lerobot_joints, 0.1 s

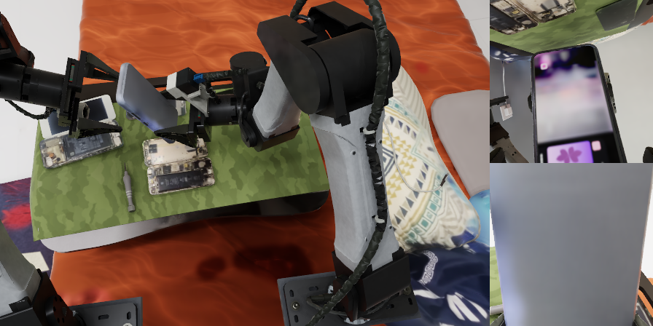R joints 17 135 50 62 -63 -25, 364 62 131, 14 97 -18, 99 -13 7, 80. L joints 12 134 88 -72 62 -45, 369 136 165, -3 -91 -42, 97 -13 22, 93. Camera -14 -4 689, 42 -12 -90, -13 -99 7
{"right_j1.pos": 17.3, "right_j2.pos": 135.5, "right_j3.pos": 50.4, "right_j4.pos": 61.7, "right_j5.pos": -62.6, "right_j6.pos": -24.8, "right_grip.pos": 86, "left_j1.pos": 11.9, "left_j2.pos": 134.0, "left_j3.pos": 88.3, "left_j4.pos": -72.2, "left_j5.pos": 61.9, "left_j6.pos": -45.2, "left_grip.pos": 100}

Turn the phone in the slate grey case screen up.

{"right_j1.pos": 16.9, "right_j2.pos": 134.0, "right_j3.pos": 51.2, "right_j4.pos": 65.8, "right_j5.pos": -66.1, "right_j6.pos": -25.7, "right_grip.pos": 41, "left_j1.pos": 12.3, "left_j2.pos": 132.9, "left_j3.pos": 88.0, "left_j4.pos": -73.3, "left_j5.pos": 64.2, "left_j6.pos": -47.6, "left_grip.pos": 100}
